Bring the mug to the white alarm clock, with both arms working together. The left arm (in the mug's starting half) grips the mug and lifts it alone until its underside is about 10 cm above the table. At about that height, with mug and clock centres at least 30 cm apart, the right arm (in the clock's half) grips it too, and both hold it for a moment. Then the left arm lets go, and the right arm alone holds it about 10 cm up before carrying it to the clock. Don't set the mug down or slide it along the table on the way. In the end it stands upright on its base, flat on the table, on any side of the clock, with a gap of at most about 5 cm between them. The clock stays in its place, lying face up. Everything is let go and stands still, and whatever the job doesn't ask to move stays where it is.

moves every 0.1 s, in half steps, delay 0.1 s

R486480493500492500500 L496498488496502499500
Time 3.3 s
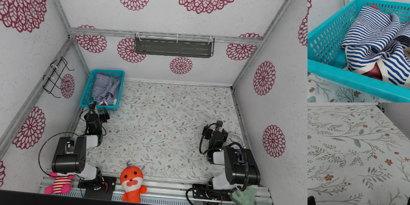C554 R604725366536536586593492464092 L416713390477530592597496526092

R472462484500486500500 L492494474492502499500
R454450473499470502500 L490490456487506500500
R442456466497458501500 L484482443484508498500
R432482459489448502500 L481490434477510498500
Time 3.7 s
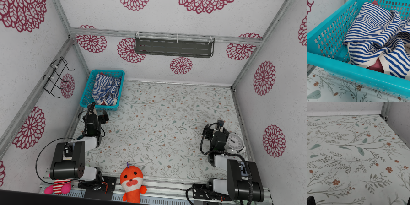C554 R601717364530531590595493471092 L415712386477533591597496526092

R427502455484444503500 L484502426469514497500
R421508455482442502500 L489516419463516497500
R417508453484440503500 L492524416458518498500
R413508452484438503500 L494522417458520498500
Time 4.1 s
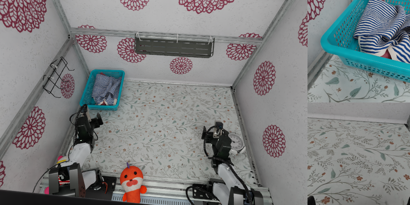C554 R592711358507532595600494495092 L410708375479542588597497524092

R413508452484438503500 L495514420461522497500
R411506453486436503500 L496502422465522496500
R411500453489436502500 L498496423467522497500
R410488455492436504500 L501498422468524495500
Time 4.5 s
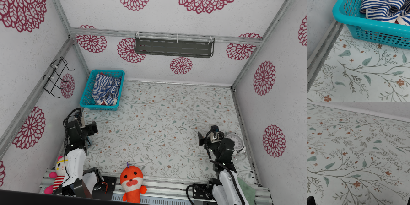C554 R581711352480536591597495523092 L405709363484557581598500520092

R409478457497436503500 L501498420468524495500
R410474459497438503500 L501500420468524495500
R409476457497438503500 L506498419468526495500
R409478457496438505500 L505500421470528494500
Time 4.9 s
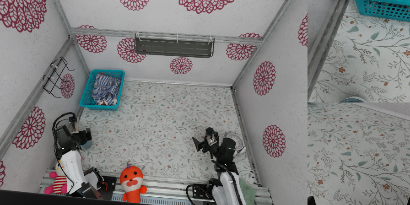C554 R569708347456537582587497548092 L401709350488569571599501516092

R405480457498436506500 L507502422470528494500
R410482461496438505500 L510508429473526492500
R417484466496444505500 L515506441479526493500
R434484472499454504500 L517504457486522493500
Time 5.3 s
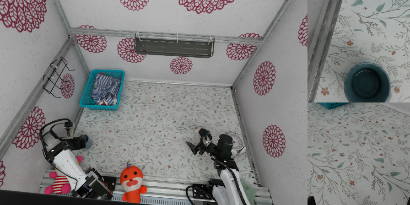C554 R557706342434538565570499571092 L398710339493579560599502510092

R444484478501462504500 L515504469489520494500
R453486483501466504500 L514500479493516495500
R455486488501470504500 L511498487497514497500
R461484490501474504500 L508496490499510497500
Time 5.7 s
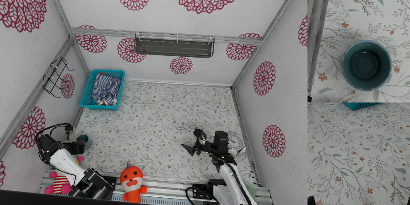C554 R549706340424538553557500582092 L398713333498584554600500504092

R469484491501478504500 L508494494499508496500
R472482494502482505500 L508496496501506496500
R474484497502482505500 L509498499502506494500
R472486496501482504500 L508498501501504496500
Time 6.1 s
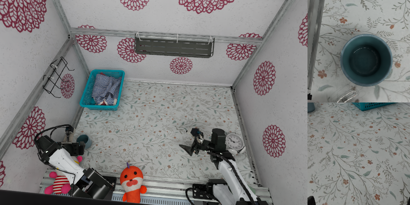C554 R546706340420538546551501586092 L398714332499585552600501502092

R473482499503482503500 L508502501502504494500
R479480499505486504500 L508502501502504494500
R484482498505490504500 L509500503502504494500
R489482496505492504500 L509500503504504495500
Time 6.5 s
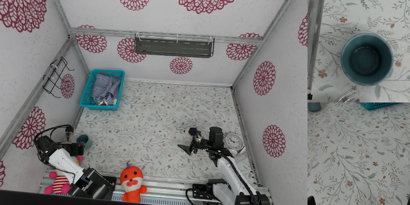C554 R543706340418539542547503588092 L398715332499585552600501501092

R489484496503492503500 L508498503504502495500
R489484496502492505500 L509498503504504495500
R489484496502492505500 L509498503504502495500
R491486497503492503500 L508498501
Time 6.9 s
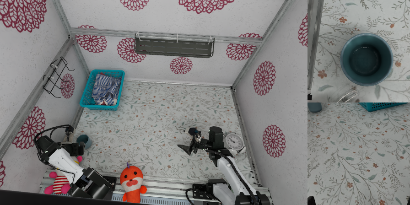C554 R543706340417538541546502589092 L398715332499585552600500501092

R494490498 L506500500
R496496499 L506502500
L507502498
R501504498 L505502498
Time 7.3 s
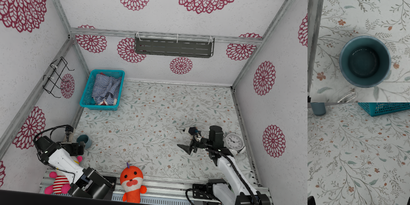C554 R542704340416536540543501590092 L398714332500584554600499500092

R501504498 L505502498
R501504498 L503502497
R501504498
R503504499
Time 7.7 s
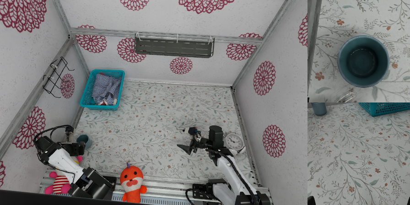C554 R541704340415536539542501591092 L399714332501584554600498500092

R501504498
hold
hold
hold
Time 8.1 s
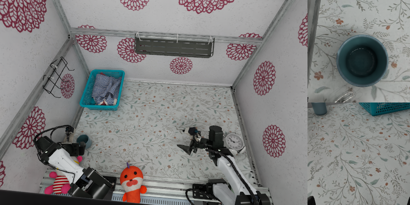C554 R541704340415536539542501591092 L399714332502585553600498500092

L498500516514502503500
L497502531528504506500
L497504537536504507500
L490500539537502509500
L486496540535500508500
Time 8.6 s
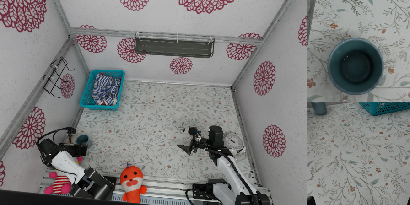C554 R541704340415536539542501591092 L401718334503580560600497499092

L485496537533500510500
L483494534531498507500
L482492532531498507500
L482490532531498507500
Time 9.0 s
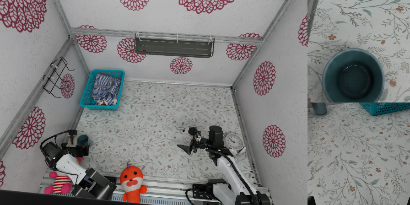C554 R541704340415536539542501591092 L401721337503572569600498497092

L483490530529498508500
L483490530527498508500
L482488527525498507500
L482490527523496508500
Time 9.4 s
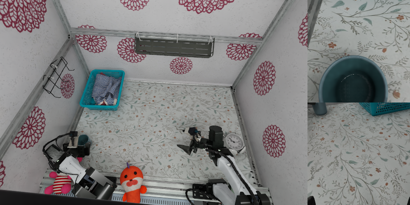C554 R541704340415536539542501591092 L401723339503565576600499497092

L482494526519496507500
L484498526513496505500
L485498524511498504500
L487494523509498505500
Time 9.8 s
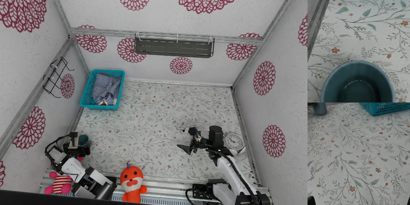C554 R541704340415536539542501591092 L400725341500560580600500499092

L491498520508498503500
L493498521506498502500
L493498519
L495500515504498501500
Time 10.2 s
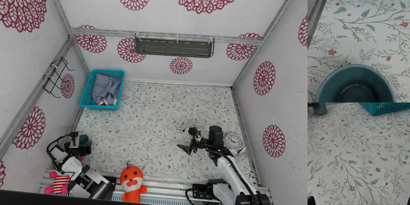C554 R542704340416536539543501590092 L401727343502560580600498499092

L492498512
L488496510
L488492510
L488492509
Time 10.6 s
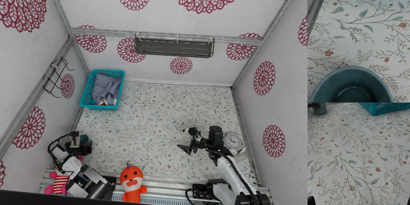C554 R542704340416537539543501590092 L401727344503559580600497498092

L488494509502498505493
L488494509502498505493
L489494507501498504486
L490494503501496504486
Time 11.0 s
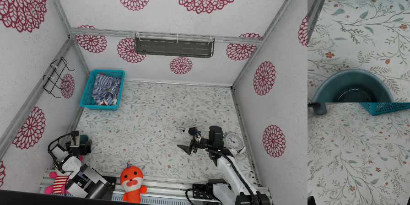C554 R542704340416537539543501590092 L401727344503559581600497498084

L491496501499498502486
L495496502499498502486
L497496501499500502486
L497496501499500502493
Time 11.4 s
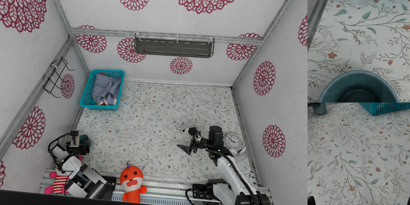C554 R542704340416537539543501590092 L400727345502559581600498499073

L497496501500500500493
L497496501502500501493
L497496501
L497496501
L497496501
L497496501
L497496501
L499496502
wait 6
L501474503
L502450505
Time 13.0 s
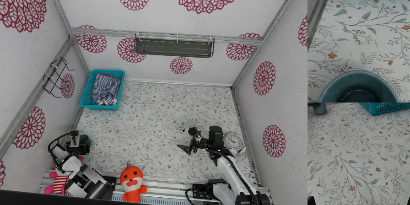C554 R542704340416537539543501590092 L400727345502559581600498499073

L519418518
L539402529498502499490
L569420533494516494490
L579446528491524490490
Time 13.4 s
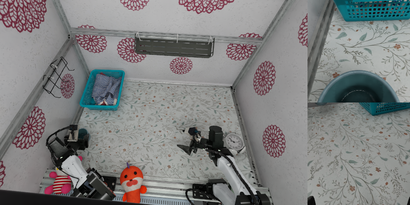C554 R542704340416537539543501590092 L403712349503555583600504494072

L580476520487530489490
L582488515488534492490
L559494508491524495490
L561492509494526498490
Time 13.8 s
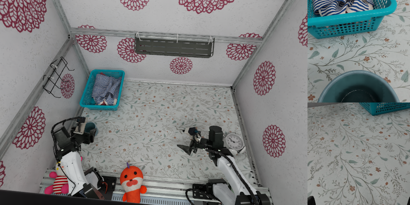C554 R542704340416537539543501590092 L416705354520558579597500476072

L571488510498532499490
L560488511500528500490
L565488508500530500490
L572488507500534500490
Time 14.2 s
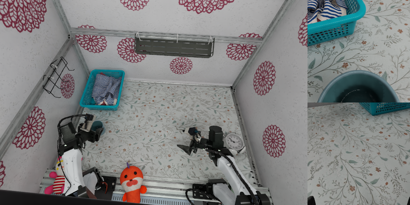C554 R542704340416537539543501590092 L426704355532559574592498462072

L563488508500530500490
L568490505502534501490
L575490504503538499490
L565490502503532499490
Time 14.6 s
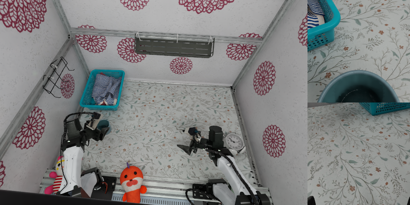C554 R542704340416537539543501590092 L436703357543560568585498448072

L574488501503536499490
L578488501504538499490
L566488500504534499490
L573490498505536498490
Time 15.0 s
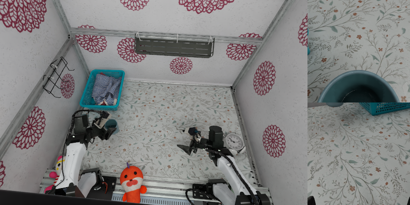C554 R542704340416537539543501590092 L447702357554561558574497433072

L577486498505538498490
L568486499507534498490
L575484499508538496490
L577484498508540496490
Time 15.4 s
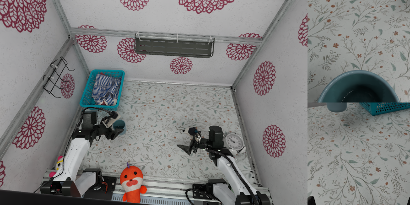C554 R542704340416537539543501590092 L458702356563562547562496421072

L566486500508534496490
L575484497510538495490
L580484495510540495490
L569484497508534494490
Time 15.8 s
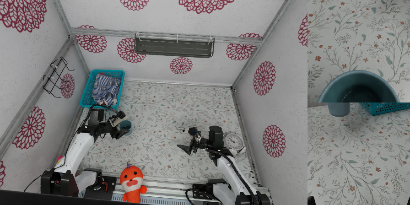C554 R542704340416537539543501590092 L468702355570562535548496412072

L577484494508538494490
L580486490508540494490
L567488492506534494490
L575488487506538494490
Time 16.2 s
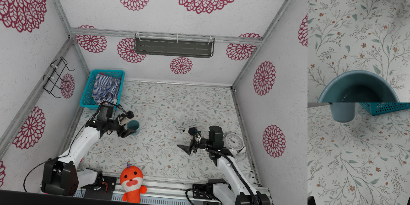C554 R542704340416537539543501590092 L479702355575562522531496405072

L578488485505540493490
L568488488505536493490
L575492480503540492490
L575494474500542494490
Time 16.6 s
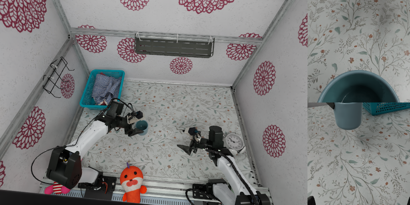C554 R542704340416537539543501590092 L490701354579561510515498401072

L563494478499536496490
L570496470499540496490
L572498464498542495490
L560498470495536496490
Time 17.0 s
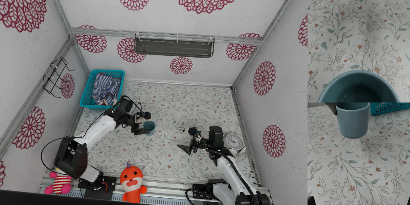C554 R542704340416537539543501590092 L500701353580561498497500400072

L566500464495540496490
L562500463492540497490
L555500465492536497490
L552502461492534497490
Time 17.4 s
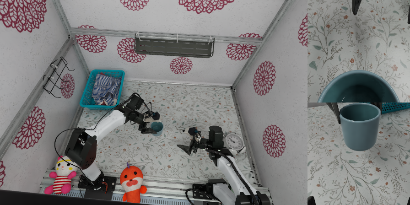C554 R542704340416537539543501590092 L512700352578561485480501402072

L540502459490528499490
L538500465491526497490
L531500467491524497490
L522502469490518499490
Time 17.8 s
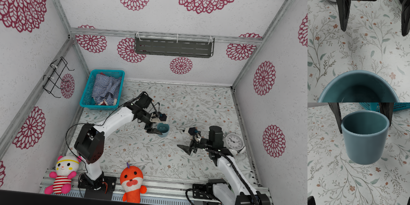C554 R542704340416537539543501590092 L519700350576561476468502405072

L515502469490516499490
L515500469490514499490
L517500470490514499490
L518502473490512499490
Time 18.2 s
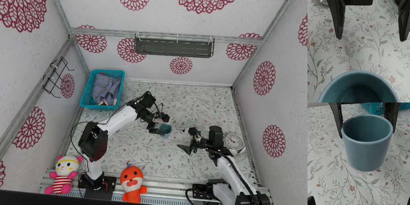C554 R542704340416537539543501590092 L522700349574561472463502407072

L516502472488512498490
L514502473488512498490
L507502475488510498490
L504500476490508499490
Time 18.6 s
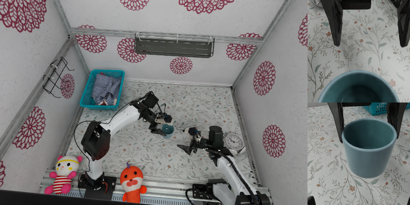C554 R542704340416537539543501590092 L525701349573561470461502408072

L501500475490506499490
L500500477490506499490
L500500477490506499490
L500500477490506499490
L499500478490506499490
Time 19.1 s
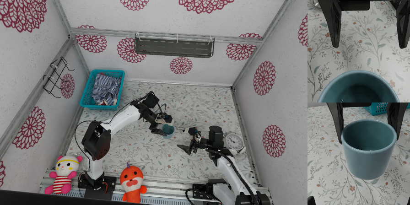C554 R542704340416537539543501590092 L525701348573561469460501408072

L499502485492504499490
L499502491494502500490
L497504497
L498506499
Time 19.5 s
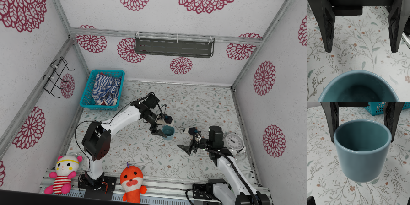C554 R542704340416537539543501590092 L525700346573559465458498409072

L498506499
L499506502
L499504502
L499504502
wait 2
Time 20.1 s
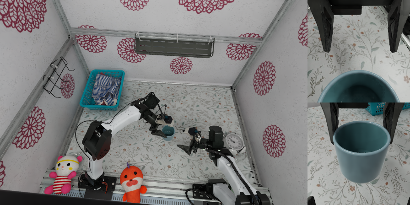C554 R542704340416537539543501590092 L525701346573559464458497409072

hold
R484500520506504500500
R469498538513506498500
R459506543509506499500
R459508543506508500500
R463508538502510501500
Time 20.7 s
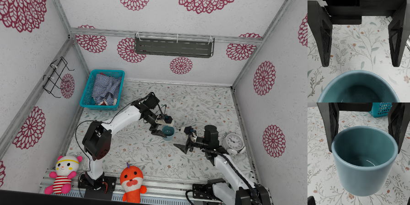C554 R536706342415536538541500591092 L525701346573559464458497409072

R464504534504508501500
R467506533504508501500
R471504532504508501500
R477500528504508501500
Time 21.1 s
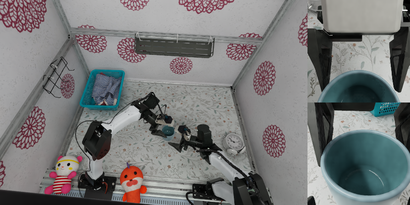C554 R530709345415537538541501591092 L525701346573559464458497409072

R482494526504506501500
R485492524504506501500
R485494524504504501500
R486490522506504502500
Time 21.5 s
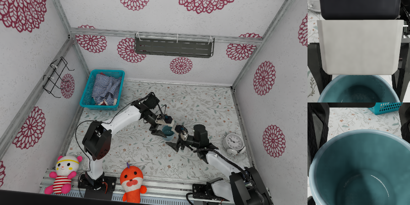C554 R527711346416538538542503591092 L525701346573559464458497409072

R486488522506504502500
R484486520506502502500
R486488521
R491486520506502502500
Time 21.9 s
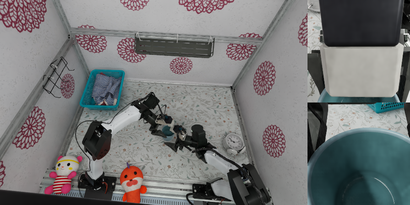C554 R525712346416539537542504591092 L525701345573559464458497409072

R493480521508502503500
R494478521508502503500
R495478520508502503500
R495480520508502503493
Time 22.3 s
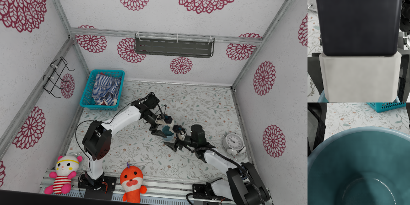C554 R524713346416539537542504591092 L525701345573559464458497409072

R496484516506502502493
R499492510504502499486
R501496504503502499486
R499500502500502500486
